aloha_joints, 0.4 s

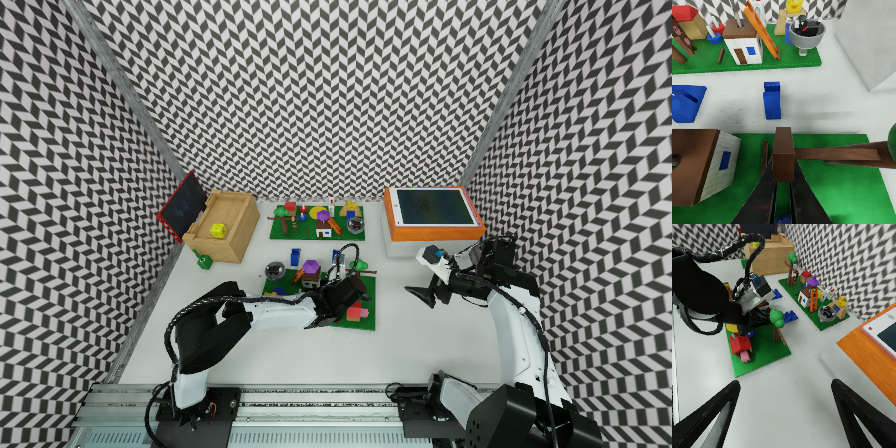R joints -23 68 55 -57 -56 -75, 265 -260 212, 49 70 -52, 85 -51 11, 91. L joints -61 118 69 -2 -42 -38, 333 -57 60, 80 -8 -59, -11 -99 -2, 10. Camera -47 -54 795, 64 1 -77, 0 -100 -1
[-1.058, 2.057, 1.212, -0.027, -0.739, -0.657, 0.10, -0.397, 1.193, 0.952, -0.990, -0.985, -1.308, 1.00]

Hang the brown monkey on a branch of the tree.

[-1.087, 2.110, 1.315, -0.106, -0.754, -0.704, 0.00, -0.397, 1.193, 0.952, -0.990, -0.985, -1.308, 1.00]
